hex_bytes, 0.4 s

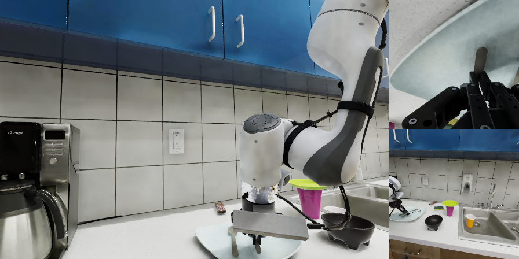R 161 253 540, 9 87 49, -99 0 17, 11. Camera 417, 0 -8 100, 100 2 0

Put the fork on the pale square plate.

804801805800800800FFF
